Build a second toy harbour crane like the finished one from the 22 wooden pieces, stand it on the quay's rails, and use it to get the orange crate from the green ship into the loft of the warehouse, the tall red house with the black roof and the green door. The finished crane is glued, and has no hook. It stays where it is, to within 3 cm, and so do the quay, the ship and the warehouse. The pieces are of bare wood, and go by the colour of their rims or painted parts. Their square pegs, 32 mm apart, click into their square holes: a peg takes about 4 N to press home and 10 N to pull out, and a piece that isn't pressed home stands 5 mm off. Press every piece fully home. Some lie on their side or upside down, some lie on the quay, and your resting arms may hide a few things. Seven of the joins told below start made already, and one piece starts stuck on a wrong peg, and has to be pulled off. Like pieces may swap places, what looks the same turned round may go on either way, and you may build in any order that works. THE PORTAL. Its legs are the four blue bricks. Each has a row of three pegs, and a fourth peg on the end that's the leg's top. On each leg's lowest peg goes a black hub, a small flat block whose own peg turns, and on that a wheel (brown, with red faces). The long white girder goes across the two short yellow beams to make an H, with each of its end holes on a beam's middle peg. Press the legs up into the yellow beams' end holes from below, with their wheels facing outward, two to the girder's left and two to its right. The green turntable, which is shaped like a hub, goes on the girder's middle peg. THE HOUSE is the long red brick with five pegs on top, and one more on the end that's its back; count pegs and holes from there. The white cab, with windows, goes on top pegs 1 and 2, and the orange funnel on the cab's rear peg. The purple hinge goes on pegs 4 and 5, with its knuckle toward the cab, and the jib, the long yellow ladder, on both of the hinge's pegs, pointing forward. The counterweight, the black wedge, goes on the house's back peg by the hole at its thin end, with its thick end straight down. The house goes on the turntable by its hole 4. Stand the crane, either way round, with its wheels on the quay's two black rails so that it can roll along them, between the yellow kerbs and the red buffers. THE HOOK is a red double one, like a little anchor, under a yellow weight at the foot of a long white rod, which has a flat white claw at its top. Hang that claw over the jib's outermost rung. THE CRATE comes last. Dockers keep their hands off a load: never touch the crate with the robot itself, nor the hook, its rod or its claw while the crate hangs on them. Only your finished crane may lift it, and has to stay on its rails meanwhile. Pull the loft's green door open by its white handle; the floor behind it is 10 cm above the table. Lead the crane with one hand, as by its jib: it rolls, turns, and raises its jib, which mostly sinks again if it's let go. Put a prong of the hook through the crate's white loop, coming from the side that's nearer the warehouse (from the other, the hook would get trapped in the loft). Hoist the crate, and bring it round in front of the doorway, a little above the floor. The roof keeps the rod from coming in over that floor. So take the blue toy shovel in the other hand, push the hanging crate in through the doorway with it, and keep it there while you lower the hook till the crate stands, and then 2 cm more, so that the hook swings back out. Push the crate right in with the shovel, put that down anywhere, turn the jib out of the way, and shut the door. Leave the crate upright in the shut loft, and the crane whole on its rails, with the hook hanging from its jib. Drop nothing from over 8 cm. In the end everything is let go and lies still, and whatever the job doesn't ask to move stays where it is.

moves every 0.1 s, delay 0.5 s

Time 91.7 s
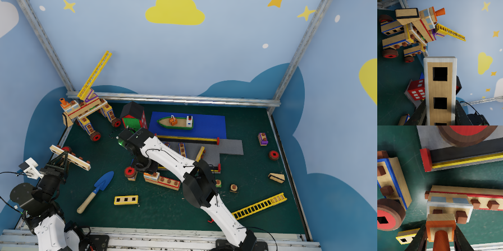C551 R465707345498600502598502481030 L391674348516496599524403492031

R505507498497499497490
R505506498496499497490
R505506498496499497490
R505506498497499497490
R505506498497499497490
R500503501497505498490
R495500505496510498490
R496498504496510498490
R503499499495507496490
R514503491499504497490
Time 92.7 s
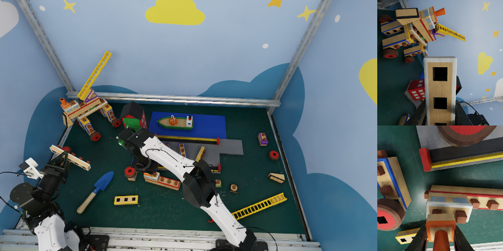C551 R465707344498600502598502481030 L391674348516496599524403492031

R514502491505503501490
R509497493512502507490
R501493500517501511490
R492492504520500514490
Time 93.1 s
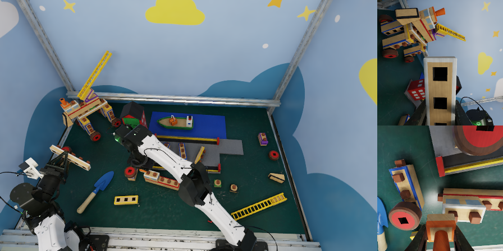C551 R460705348495600504597506476031 L391674348516496599524403492031

R490492505521500515490
R490492507516501512490
R490492508510501508490
R490495509507501506490
